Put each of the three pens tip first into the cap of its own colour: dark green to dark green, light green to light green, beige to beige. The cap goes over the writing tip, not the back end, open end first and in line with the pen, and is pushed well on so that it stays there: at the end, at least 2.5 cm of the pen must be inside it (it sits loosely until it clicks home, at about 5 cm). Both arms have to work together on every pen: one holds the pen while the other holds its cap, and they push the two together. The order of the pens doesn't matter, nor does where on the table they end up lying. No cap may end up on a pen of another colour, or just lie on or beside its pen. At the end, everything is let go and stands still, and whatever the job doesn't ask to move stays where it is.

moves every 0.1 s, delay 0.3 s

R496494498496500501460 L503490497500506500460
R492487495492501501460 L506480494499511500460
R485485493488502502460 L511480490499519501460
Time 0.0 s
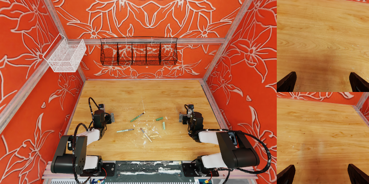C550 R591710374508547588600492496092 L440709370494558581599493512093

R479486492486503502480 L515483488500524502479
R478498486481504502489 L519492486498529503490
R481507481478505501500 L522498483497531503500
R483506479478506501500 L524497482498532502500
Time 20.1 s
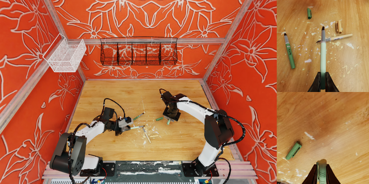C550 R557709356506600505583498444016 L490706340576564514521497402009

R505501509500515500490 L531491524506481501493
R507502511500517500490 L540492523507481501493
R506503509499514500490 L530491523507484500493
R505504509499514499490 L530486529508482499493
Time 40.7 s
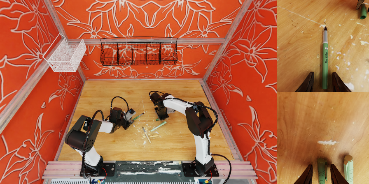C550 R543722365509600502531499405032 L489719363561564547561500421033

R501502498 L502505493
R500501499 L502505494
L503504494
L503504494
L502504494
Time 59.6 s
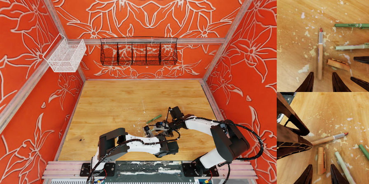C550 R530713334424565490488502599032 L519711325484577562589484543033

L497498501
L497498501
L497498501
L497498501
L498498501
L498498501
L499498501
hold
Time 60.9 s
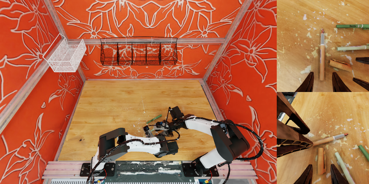C550 R530713335424564490488502599032 L518711325482577562589485543033

R502517493 L505510501
R502516492 L506508501
R502516492 L505508501
R503518491497500498500 L504510501
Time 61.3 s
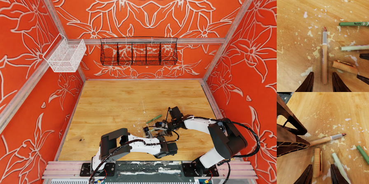C550 R529715336423563491489500599032 L517715325481576562589487543033

R503520491497500498500 L504512501
R503518491497500498500 L504511501
R503515492497500498500 L505507501
R503512492497500498500 L504504501
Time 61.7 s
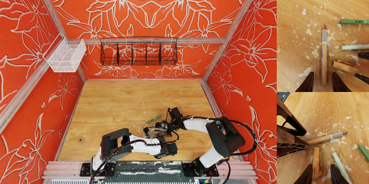C550 R529718336423563492489499599032 L518717325481576562589487543033

R503510491497500498500 L504502501
R503510491497500498500 L504502501
R504510491497500498500 L503502501
R504510491497500498500 L503502501
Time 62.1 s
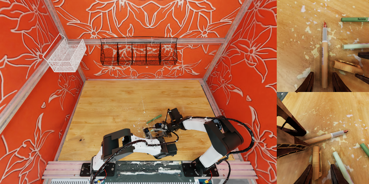C550 R529719337423563492489499599032 L518718325481576562589487543033

R504511490497500498500 L503502501
R503510490497499498500 L503502501
R504511490497500498500 L503502501
R504510490497500498500 L502502501
R504510490497500498500 L501502501
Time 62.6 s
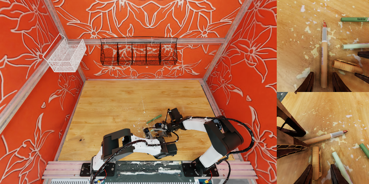C550 R529719337423563492489499599032 L518718325482576562589486543033

R504510490496499497500 L501501500
R504510490497500498500
R504510490497500498500
R503513490497499498500
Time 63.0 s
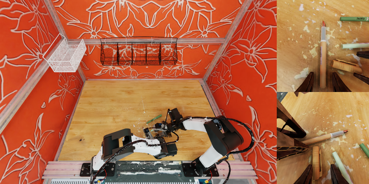C550 R529719337423563492489499599032 L519719326482576562589485543033

R503516490497499498500
R504517490496500497500
R504515491497500497500
R504512492498500497500
R504511492498500497500
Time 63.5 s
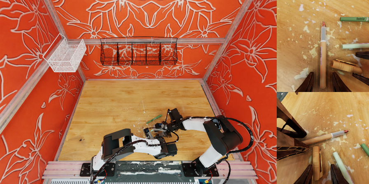C550 R529720336423563491489500599032 L519719326482576563589485543033

R505511491497500497500
R505511491497500497500
R505511491497500497500
R504511491497500497500
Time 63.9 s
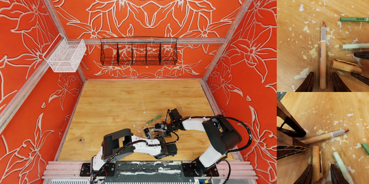C550 R528720337422562492489499599032 L519719326482576563589485543033

R504511490497500497500
R504511490497500497500
R505511491497500497500
R505511491497500497500
R505512491497500497500
R504511490497500497500
R504513490497500497500
R505515490497500497500
R505515491497500497500
R505514490497500497500
R504512491497500497467 L500500500500500499467
R504511491498500497467 L500500500500500499467
R505511491497500497484 L500500500500500500488
R505511491497500497484 L499499500500500500493
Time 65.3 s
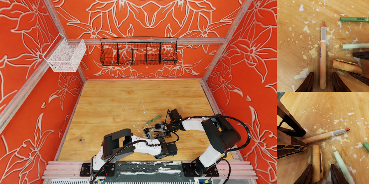C550 R528721337422562492489500599017 L519719326482576563589485543012

R505511490497500497484 L499499500500500500493
R505511490497500497490 L499499500500500500493
R505511490497500497490
R505511490497500497490
R505511490497500497490
R505511490497500497490
R505511491497500497490
R505511491497500496490
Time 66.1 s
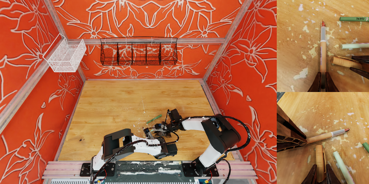C550 R528721337422562492489499599017 L519719326482576563589485543009

R506511491496500496490
R506511492496500495490
R506511492496500495490
R506511492496500495490
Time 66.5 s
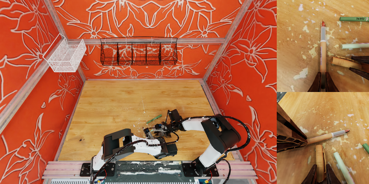C550 R528721336421561492488498599017 L519719326482576563589485543009

R506511492496501495490
R506511492496501495490
R506511492496500495490
R506511492496500495490
R505497492496499495490 L499486499500502500493
R505483492496498495490 L498472499500504500493
R501469493496493496490 L492460496500512500493
R494456499499488499490 L487452494500519500493
R487452503501484501490 L477465490500525501493
R484456497500482502490 L474481488501527502493
R483472490497480501490 L474496487501529502493
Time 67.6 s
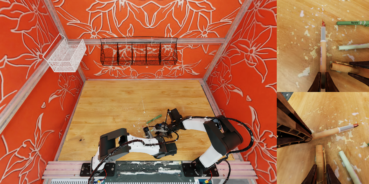C550 R529716335424564486485504599017 L516710325488576564592484537009

R483487488495480501490 L478499486501529501493
R483495489495480501490 L483497487500530499493
R482494491496480502490 L485495486500530497493
R480491494497480503490 L485495485500530498493
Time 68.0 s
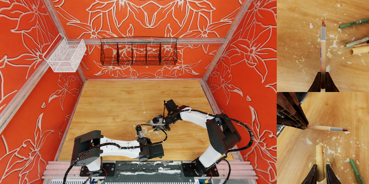C550 R523706338427563475469502595017 L503707320501576565598488513009

R480490494497480504490 L484496484501530498493
R481491493497480504490 L484497484501531499493
R483491492496480503490 L482498483501531499493
R483490491495480503490 L481498483501531500493
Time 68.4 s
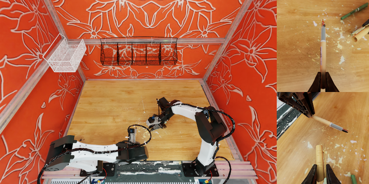C550 R516707339432562461453504588017 L492706316519576562598487486009

R484490491495481502490 L479498483501530501493
R490490489495486502490 L486500488500522503493
R494493487495487501490 L489505489500522504493
R495496488494487501490 L490510489500523505493
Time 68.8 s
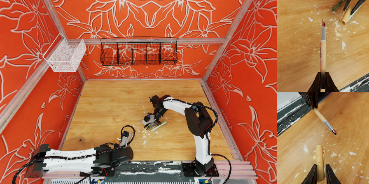C550 R510707340440561449437503578017 L484705311539574555590483460009

R493502492497489501490 L496510491500519502493
R494507492498492500490 L506507492500515500493
R497506491499494500490 L513506494499511500493
R497505494501496500490 L514503497500508498493
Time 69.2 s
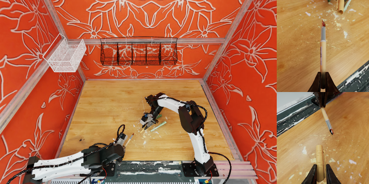C550 R507709340445559441429503570017 L478707309545575549583485447009

R497506496501496500490 L517498500500506495493
R496507497502497499490 L518495501501504494493
R497509496502497499490 L518495502501503494493
R497510496502497499490 L517496502501503494493
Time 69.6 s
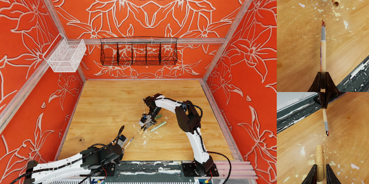C550 R506711339446559440427502568017 L478711307544578544580489440009

R499509496501497498490 L516495503501503493493
R501508495500497497490 L516493503502503493493
R502507494499498496490 L515491502502503493493
R502505494499498497490 L514490503502502493493
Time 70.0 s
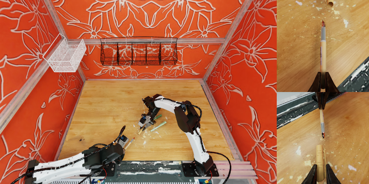C550 R504712339445560441426499568016 L479713307544579543579489440009

R502503494499498497490 L513491503502502494493
R503503494499498497490 L513491503502502494493
R503503493499498496490 L514491502502502494493
R503503493499498496490 L513491502502502494493
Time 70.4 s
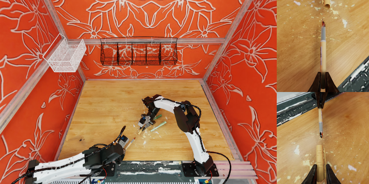C550 R504713340445560442426498567016 L479713307544579543579488440009

R503503493499498496490 L513491503502502494493
R503503493498498497490 L513491503502501493493
R503503493498498497490 L513491503502501493493
R503502494498498497490 L513491503502502493493
R503502494498498497490 L513490503502501493493
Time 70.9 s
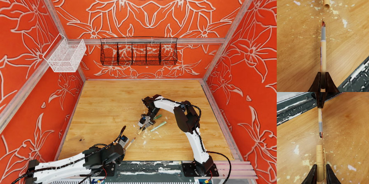C550 R504713340446560442426498567016 L479713307544579543579488440009

R503502494498498497490 L513490503502501493493
R503502494498498497490 L513490503502502493493
R503501494498498497490 L513490503502501493493
R503501494498498497490 L513490503502502493493
R502501495499499498490 L513490503502502493493
R502500497 L513490503502501493493
R502500497 L513490502502502493493
R502499497 L513490502502502493493
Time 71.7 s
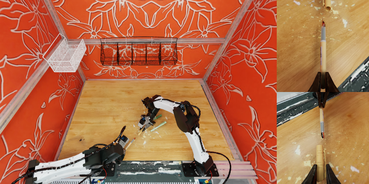C550 R504714339447561441425500567016 L479713307544579543579489439009

R500502495499498499490 L511492501501502494493
R498504493 L510493499501503495493
R497506492500497499490 L509495498501504495493
R496508492500497499490 L508496497501504496493
R497509493 L507497496501505497493
R497510493500498499490 L507497495501505497493
R498509495 L507497496501504497493
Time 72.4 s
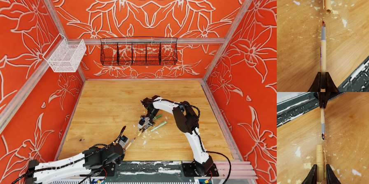C550 R503715337448561440424500565016 L479713307545579542578488439009

R499506497 L508496498501503496493
R500504498 L508495500501502496493
R501503498 L508494501501501496493
R501503498 L509493501501501495493
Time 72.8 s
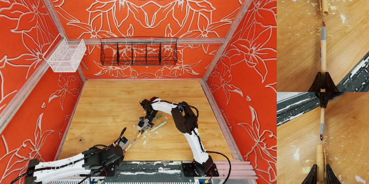C550 R502717336449561439423500564016 L479714305545580540576489436009

R501503498 L509493502501501495493
R501503498 L509493502501501495493
R501502498 L509493502501501495493
R501502498 L510493501501502495493
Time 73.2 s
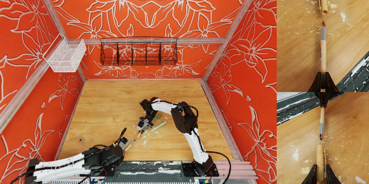C550 R502717336449561439423499564016 L478715305544580540576490436009

R501502498 L510493501501502495493
R501502498 L510493501501502495493
R501502498 L510493501501502495493
R501502498 L510493501501502495493
R501502498 L509493501501501495493
R501502499 L508494501501501496493
R501501499 L506495501501500497493
R501501499 L505496501
L504496501
L503497501
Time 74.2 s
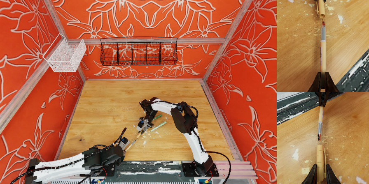C550 R502717335450561439423500564016 L480714305547579540575488435009

L503497501
L503497501
L503497501
L503497501
L503497501
L503497501
L502497501
L501498502
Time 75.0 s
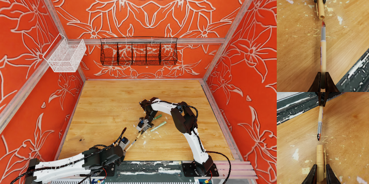C550 R502718335450561439423500564016 L480714305547578540575488435009

L501498502
L500498501
L500499501
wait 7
R501500501 L499499503500498500493
L498499505500497500493
R500500499 L499499504
R498500498500499501490 L500499502500499500493
R497500495500498501490 L501499499
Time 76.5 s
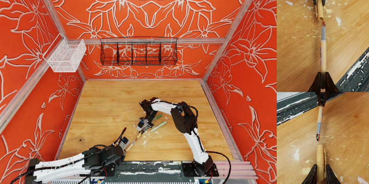C550 R502718335450561439423501564016 L480713306548578541575487436009

R495499494501497501490 L502498498500502499493
R494498494501497501490 L502498499
R494498493500497501490 L502498499
R492497491500497502490 L503498498
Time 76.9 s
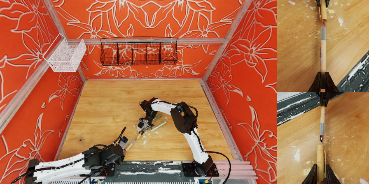C550 R502718334451561438422502563016 L480714306547578541576488437009

R491497489500496502490 L504497498501503499493
R492496491500497503490 L504497499
R492495492500497503490 L505496500501501498493
R493495494499498503490 L506495501502501497493
